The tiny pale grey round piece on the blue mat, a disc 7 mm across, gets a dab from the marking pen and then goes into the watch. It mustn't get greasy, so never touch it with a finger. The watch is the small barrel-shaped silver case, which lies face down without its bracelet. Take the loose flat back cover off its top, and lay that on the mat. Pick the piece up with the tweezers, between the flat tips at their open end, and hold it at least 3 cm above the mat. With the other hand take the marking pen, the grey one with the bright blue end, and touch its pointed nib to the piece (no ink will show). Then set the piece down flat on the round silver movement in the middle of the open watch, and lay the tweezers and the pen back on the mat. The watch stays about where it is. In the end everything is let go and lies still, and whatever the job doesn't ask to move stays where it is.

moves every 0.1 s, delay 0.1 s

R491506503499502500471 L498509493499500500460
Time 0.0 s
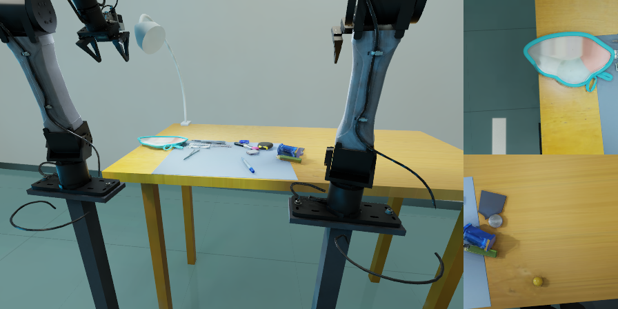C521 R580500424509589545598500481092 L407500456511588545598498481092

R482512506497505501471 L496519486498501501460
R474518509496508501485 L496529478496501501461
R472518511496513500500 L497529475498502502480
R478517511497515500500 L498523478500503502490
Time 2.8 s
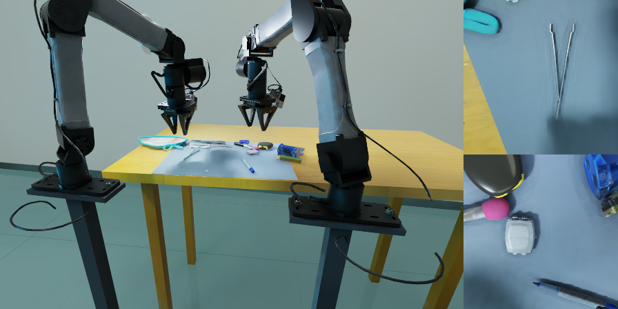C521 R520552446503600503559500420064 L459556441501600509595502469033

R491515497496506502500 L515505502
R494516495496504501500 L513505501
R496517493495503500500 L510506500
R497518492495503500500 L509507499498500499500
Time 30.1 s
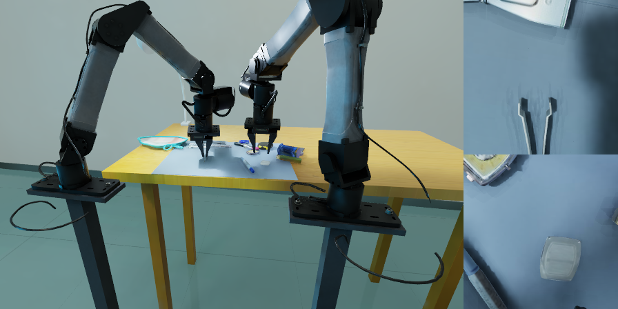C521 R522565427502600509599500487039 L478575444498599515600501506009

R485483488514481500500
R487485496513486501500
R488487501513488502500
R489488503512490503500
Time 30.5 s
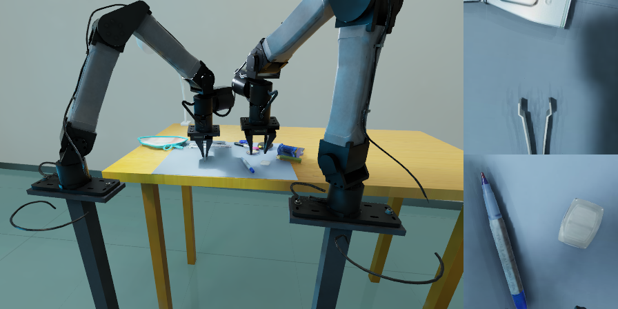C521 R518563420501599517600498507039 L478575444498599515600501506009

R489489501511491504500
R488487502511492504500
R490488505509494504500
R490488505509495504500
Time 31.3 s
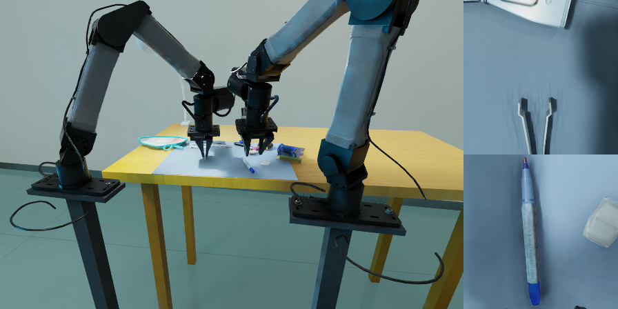C521 R514563417497597526598498521039 L478575444498599515600501506009

R493488507506499504500
R495489507506499504500
R495489507506499504500
R495489507505500504500
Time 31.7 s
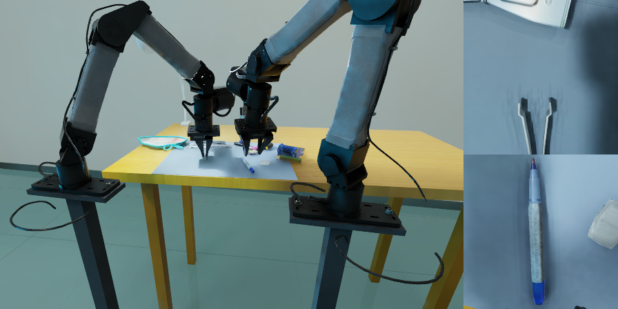C521 R514563416496596527597498523039 L478575444498599515600501506009

R495489507505500504500
R496490506504500503500
R497493505503500502500
R498496504
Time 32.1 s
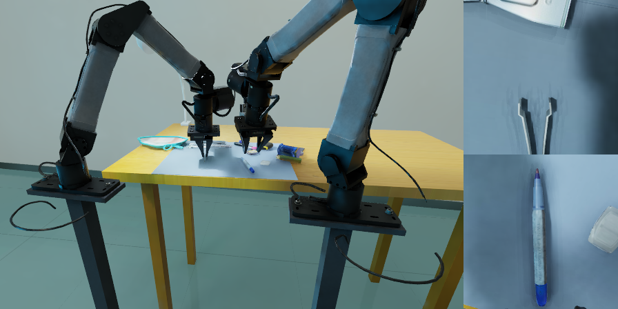C521 R513561417494595530597499523039 L478575444498599515600501506009

R498498503
R498498502
R499498502
R499498502
R499499501
R499498502
R499499502
R499499501
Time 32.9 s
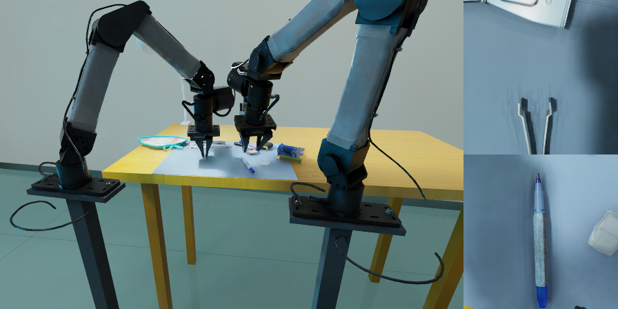C521 R513560418493595531597500523039 L478575444498599515600501506009

hold
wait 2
R497509510500499500500
R495516518
R495517517
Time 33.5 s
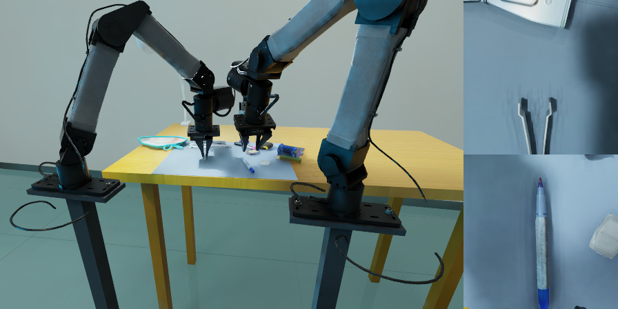C521 R512560419493595531597500524039 L478575444498599515600501506009

R496521515500498500500
R496520512
R497522510
R499524506498498500500
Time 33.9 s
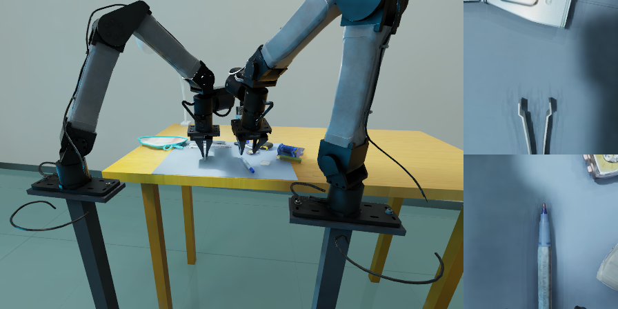C521 R510565424493594533597499525039 L478575444498599515600501506009

R501523503497498500500
R502521499497498500500
R503521496496499500500
R503522493496499500500
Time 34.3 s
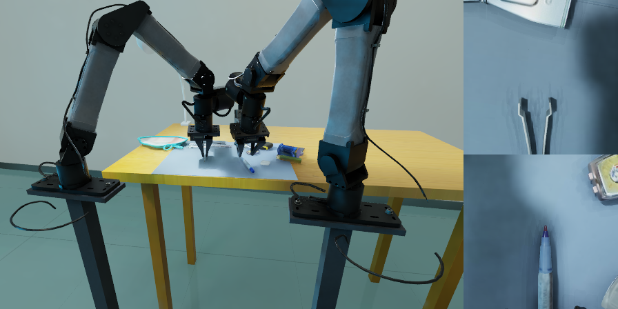C521 R509568428492593535596499526039 L478575444498599515600501506009

R504524491495500500500
R505525490495500500500
R504523490495500500500
R504520491495500500500
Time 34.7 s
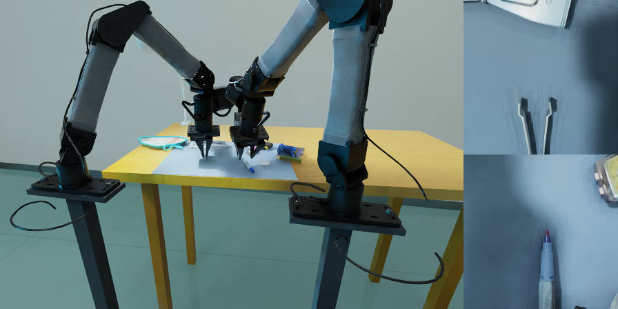C521 R509570428492593535596499527039 L478575444498599515600501506009

R504517491495500500500
R504516490495500500500
R505516489494500499500
R506516489494500499500
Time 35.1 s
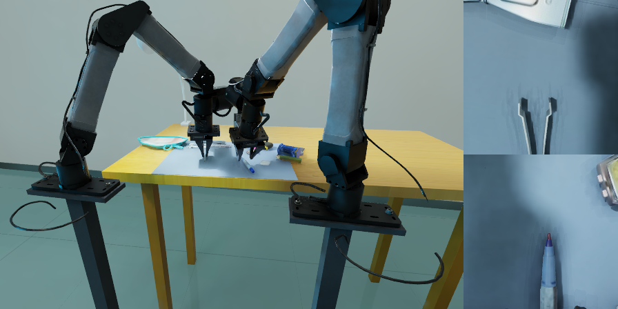C521 R509571428491593536596499527039 L478575444498599515600501506009

R506516489494500499500
R505513490495500500500
R502508493497499500500
R499502497
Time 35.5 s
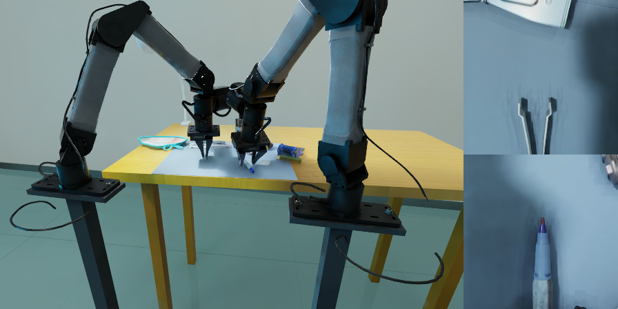C521 R511574426493595532596499526039 L478575444498599515600501506009

hold
hold
hold
hold
R500500500500500500470
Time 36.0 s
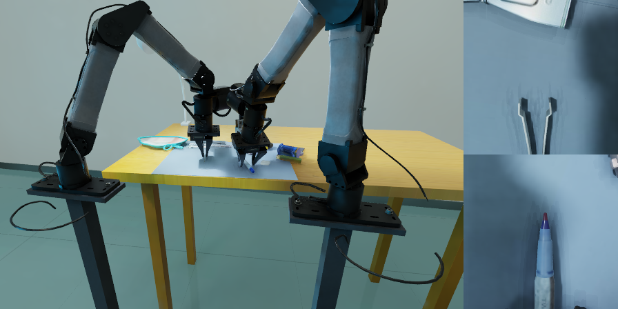C521 R511575426492595531596499527039 L478575444498599515600501506009

R500500500500500500470
R500500500500500500486
hold
hold
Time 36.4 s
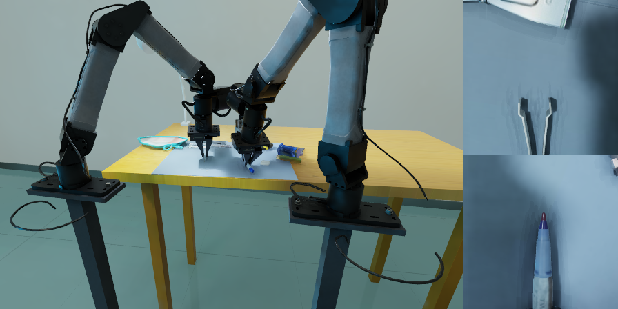C521 R510575426492595531596499527011 L478575444498599515600501506009

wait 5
R500495500 L501496501
R500490500 L501491501
R500487500500498500500 L499484496
R500483500501496500500 L499478492
R500481501502493501500 L502477489501506497500
R500480502502491501500 L507476490503511494500
